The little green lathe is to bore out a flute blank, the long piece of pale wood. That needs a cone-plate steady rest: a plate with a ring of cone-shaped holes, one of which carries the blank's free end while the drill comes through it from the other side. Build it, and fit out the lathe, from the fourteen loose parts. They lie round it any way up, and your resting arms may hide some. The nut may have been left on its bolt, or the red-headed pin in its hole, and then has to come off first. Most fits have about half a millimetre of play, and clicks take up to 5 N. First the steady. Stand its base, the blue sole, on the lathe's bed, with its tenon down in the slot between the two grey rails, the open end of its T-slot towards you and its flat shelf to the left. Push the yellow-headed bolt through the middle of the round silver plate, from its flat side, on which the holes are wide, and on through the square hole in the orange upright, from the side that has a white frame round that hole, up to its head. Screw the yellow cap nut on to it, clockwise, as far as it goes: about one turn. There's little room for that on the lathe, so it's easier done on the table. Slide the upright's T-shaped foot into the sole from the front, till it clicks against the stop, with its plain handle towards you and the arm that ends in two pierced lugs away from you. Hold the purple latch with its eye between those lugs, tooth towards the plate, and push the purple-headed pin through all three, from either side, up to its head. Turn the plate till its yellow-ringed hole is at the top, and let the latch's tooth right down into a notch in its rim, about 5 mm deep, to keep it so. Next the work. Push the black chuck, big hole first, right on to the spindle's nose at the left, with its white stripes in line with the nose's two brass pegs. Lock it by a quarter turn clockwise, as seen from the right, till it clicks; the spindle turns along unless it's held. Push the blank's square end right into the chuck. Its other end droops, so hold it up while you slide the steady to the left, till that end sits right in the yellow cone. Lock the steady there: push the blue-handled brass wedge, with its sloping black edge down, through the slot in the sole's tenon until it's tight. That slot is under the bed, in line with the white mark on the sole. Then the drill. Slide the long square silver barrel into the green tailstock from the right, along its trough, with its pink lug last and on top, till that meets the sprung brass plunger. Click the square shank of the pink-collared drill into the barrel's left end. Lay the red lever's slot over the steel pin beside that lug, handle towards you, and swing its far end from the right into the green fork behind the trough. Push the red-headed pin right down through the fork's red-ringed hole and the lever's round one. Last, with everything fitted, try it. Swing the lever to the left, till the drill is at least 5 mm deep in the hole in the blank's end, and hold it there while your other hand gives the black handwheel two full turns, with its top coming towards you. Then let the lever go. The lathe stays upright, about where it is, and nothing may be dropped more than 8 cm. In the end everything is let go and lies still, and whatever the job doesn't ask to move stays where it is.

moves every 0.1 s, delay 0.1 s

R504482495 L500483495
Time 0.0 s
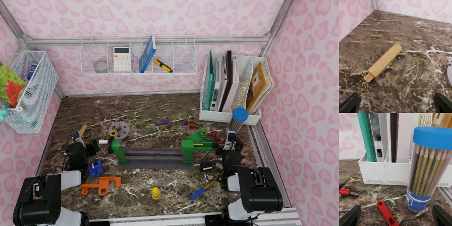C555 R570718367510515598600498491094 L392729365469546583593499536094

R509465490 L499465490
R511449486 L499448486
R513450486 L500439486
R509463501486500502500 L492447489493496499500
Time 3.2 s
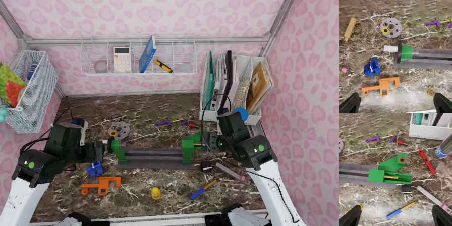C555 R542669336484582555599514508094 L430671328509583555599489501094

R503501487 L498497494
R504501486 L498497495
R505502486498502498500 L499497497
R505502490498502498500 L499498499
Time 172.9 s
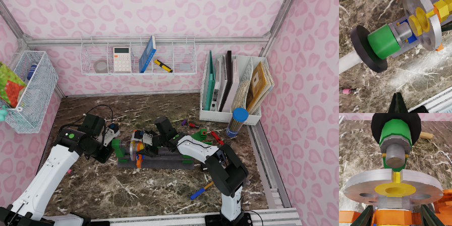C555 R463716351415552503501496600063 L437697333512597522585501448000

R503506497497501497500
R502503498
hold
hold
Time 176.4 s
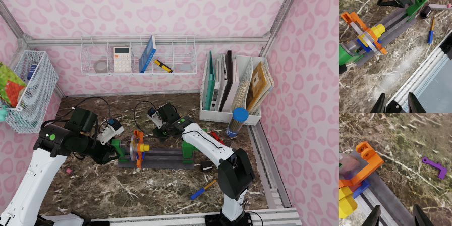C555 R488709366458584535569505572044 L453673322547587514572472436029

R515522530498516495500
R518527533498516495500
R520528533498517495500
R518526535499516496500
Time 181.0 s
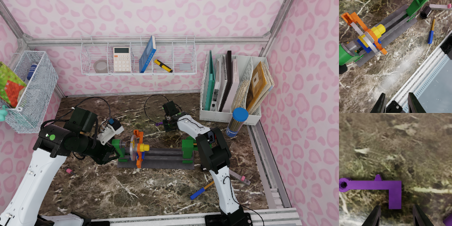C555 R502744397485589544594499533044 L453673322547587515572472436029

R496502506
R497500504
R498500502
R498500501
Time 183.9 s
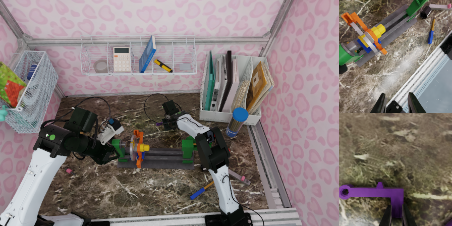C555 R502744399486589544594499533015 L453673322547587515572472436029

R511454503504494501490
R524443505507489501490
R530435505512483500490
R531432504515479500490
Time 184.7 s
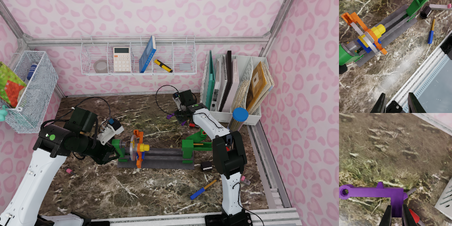C555 R517723401481583552585488551015 L453673322547587515572472436029

R483454491519472499490
R479452490521472499490
R476453488521473499490
R474455485521473499490
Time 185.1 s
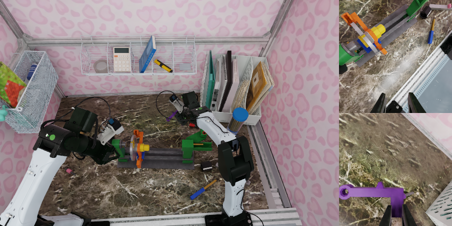C555 R515715397471578556571478567015 L453673322547587515572472436029

R470456483521473499490
R465457480521472500490
R461458477522472500490
R461458475522472500490
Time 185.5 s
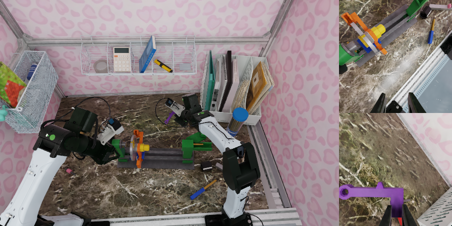C555 R510708393462571559554465577015 L453673322547587515572472436029

R460459472522473501490
R459459471522473501490
R459459468522473502490
R458460466523473502490
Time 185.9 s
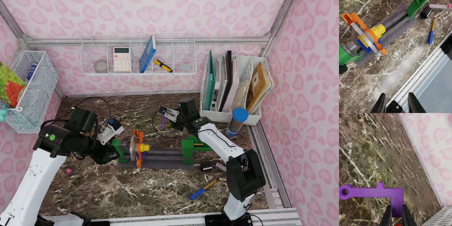C555 R501702385450563559535452581015 L453673322547587515572472436029

R459461464522474503490
R460462462522475503490
R470466472518480504490
R471467470518481504490
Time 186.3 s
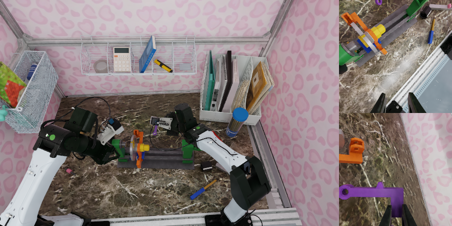C555 R491697375438555556517440578015 L453673322547587515572472436029

R470468467518480504490
R473472468516482504490
R471470464517481505490
R472469462518480505490
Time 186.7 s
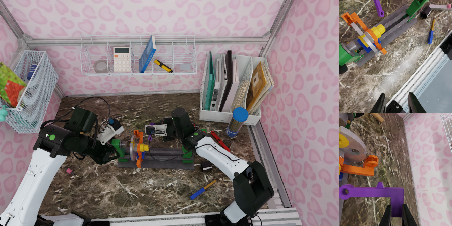C555 R484694368430550552506432573015 L453673322547587515572472436029

R476471465516482505490
R474470462516481506490
R475470459517481507490
R478473462516482506490
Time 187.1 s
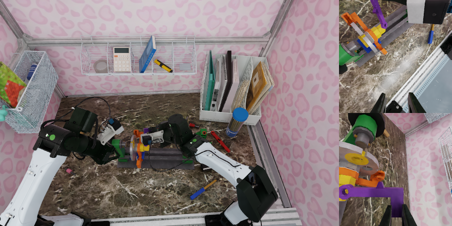C555 R478691359423544547496424565015 L453673322547587515572472436029

R477473458517481506490
R478472456518481507490
R481475459516483507490
R482475458516483508490
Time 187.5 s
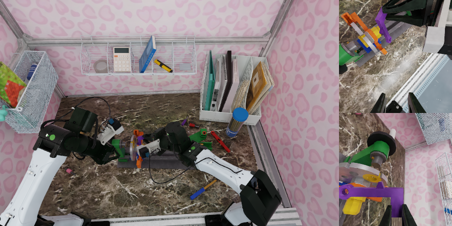C555 R472689348416538539489418555015 L453673322547587515572472436029

R484475462515484508490
R486477463515484508490
R488477467513486507490
R489479472513488507490
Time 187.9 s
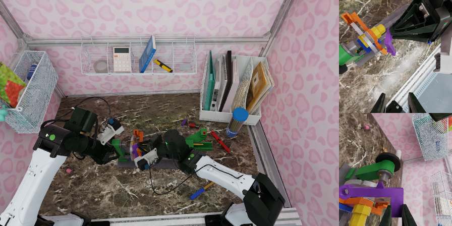C555 R468687340411533532485413546015 L453673322547587515572472436029

R490481476512489507490
R490483478511490507490
R492484480510491507490
R492484480510491507490
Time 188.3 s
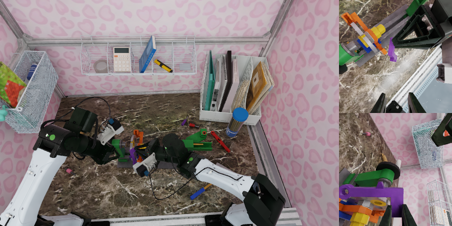C555 R466687335409529529484409539015 L453673322547587515572472436029

R492485481509491506490
R492486481509491506490
R492486483508492506490
R494489485506493505490
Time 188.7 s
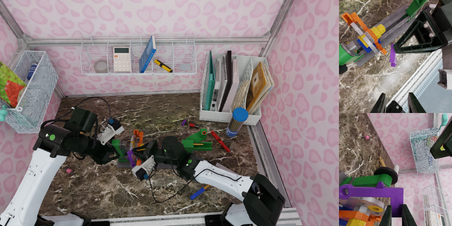C555 R464686333407525527484407533015 L453673322547587515572472436029

R496490487505494504490
R497491488504494504490
R498492488503494504490
R498492488503495504490
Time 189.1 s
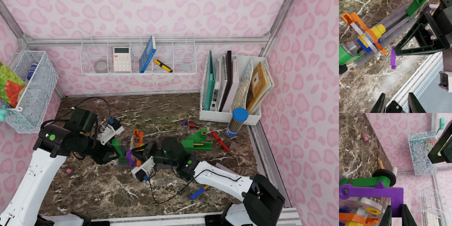C555 R463685332406524526485406531015 L453673322547587515572472436029

R498492490503495503490
R499491493502497503490
R500491496502498502490
R501493498
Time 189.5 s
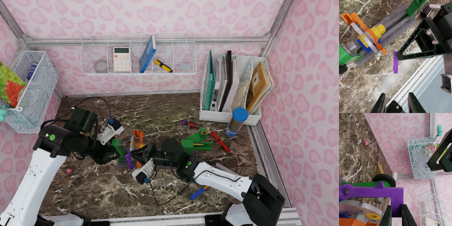C555 R463684330405522522485405529015 L453673322547587515572472436029

R501496499
hold
hold
hold
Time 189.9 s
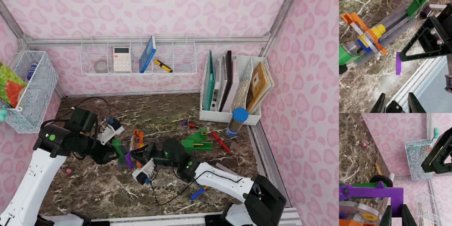C555 R463683329405520522486405528015 L453673322547587515572472436029

L506510501
L511518502
L514523503
L513520506501498499500
L509511508503497499500
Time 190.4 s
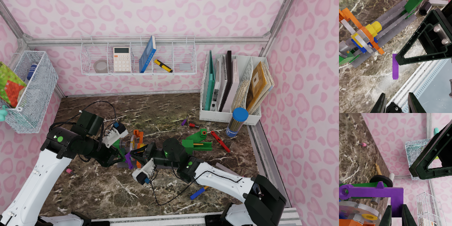C555 R463683329405520522486405528015 L456679322547588512571471435029

L507508507503497499500
L506507507503498499500
L505509505
L504510505
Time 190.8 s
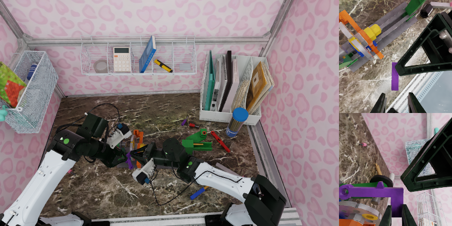C555 R463683329405520522486405528015 L459682323547587514571472436029

L503506504
L503506504
L504507503
L504509503
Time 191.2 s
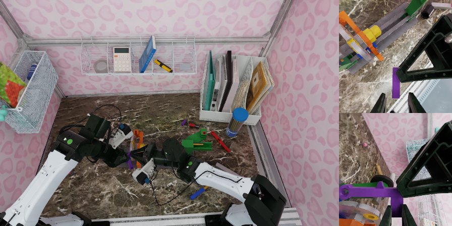C555 R463683329405521522486405528015 L460684324547587514571472436029

L503507502
L501503503
L500502502
L500501502
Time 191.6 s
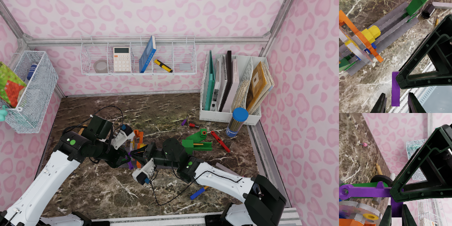C555 R463683329405521522486405528015 L461686324547587514571472436029

L499502501
L499502501
L499502501
hold
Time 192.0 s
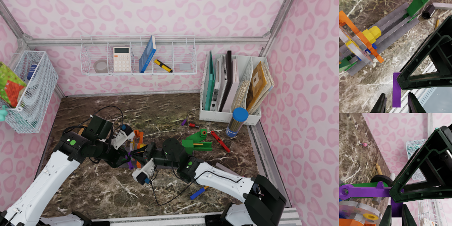C555 R463683329405521522486405528015 L461686324547587515572472436029

hold
hold
hold
L500500499500500500471
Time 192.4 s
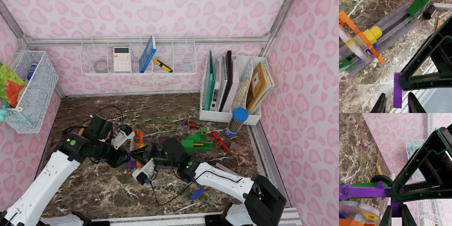C555 R463683329405521522486405528015 L461686324547587515572472436029

L500500499500500500471
L500500499500500500489
L500500500500500500492
L500500500500500500492
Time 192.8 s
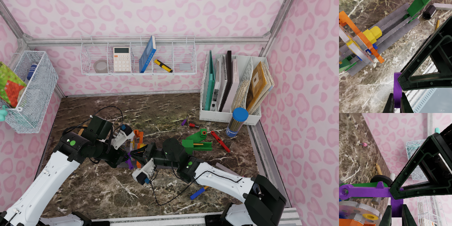C555 R463683329405521522486405528015 L461686324547587516572472436009

L500500500500500500492
R500500500500500501518
R500500500500500501518
R500500500500500501516
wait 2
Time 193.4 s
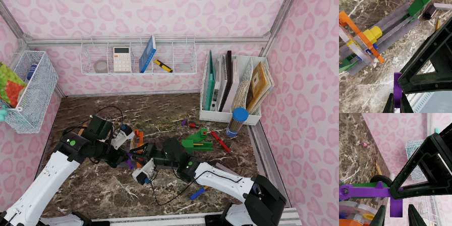C555 R463683329405520522486405527032 L461686324547587516572473436009

hold
R501502500
R501503500
R501503500
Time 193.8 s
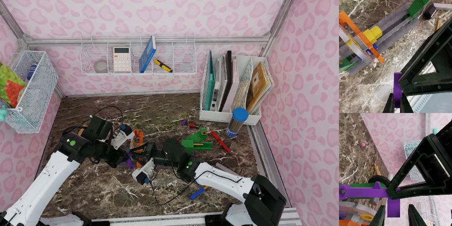C555 R463682329404519522487405527032 L461686324547587516572473436009

R501504500
R501504500
R501504500
R501504500
R500503500
R500501501
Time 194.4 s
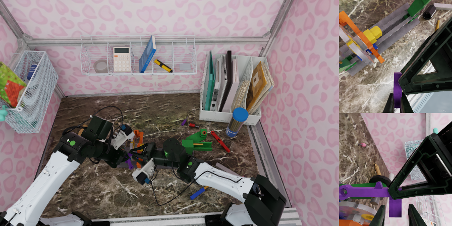C555 R463683329404520522487405527032 L461686324547587516572473436009

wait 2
R509499499
R517497497499501499500
R524495494
R527492492
R527497506496505499500
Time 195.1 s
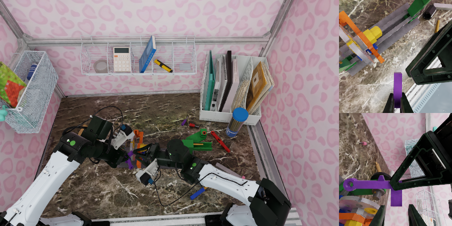C555 R467681329405519523488405528032 L461686324547587516572473436009

R527504520492510498500
R520508522491510497500
R519509527489513498500
R518507531488515499500
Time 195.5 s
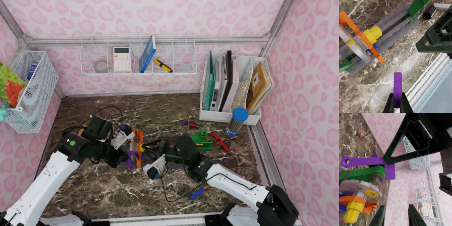C555 R475681334407521531490406533032 L461686324547587516572473436009

R514503527491513499500
R515502533490516500500
R516501537489518501500
R519502542487521502500
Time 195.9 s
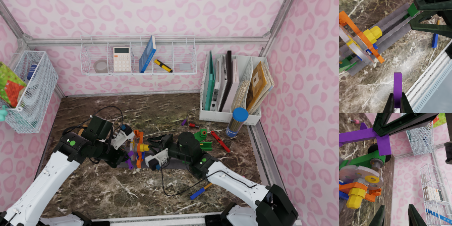C555 R480683342412525541495410543032 L461686324547587516572473436009

R522503545487523502500
R521504543487523503500
R521505541486523503500
R521505540486523504500
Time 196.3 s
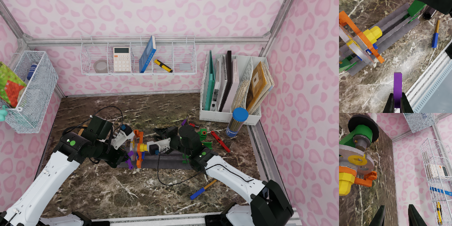C555 R485685355422530556507416554032 L461686324547587516572473436009

R522505538487523505500
R521505536487524506500
R521506534487524506500
R520506533488524507500
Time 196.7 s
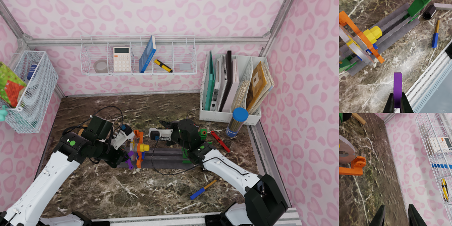C555 R491688366435535568523424561032 L461686324547587516572473436009

R521506532488525508500
R519506528490523508500 L499490511500495501493
R517505524491521507500 L497481523501491501493
R515504521492519507500 L496473533502487502493
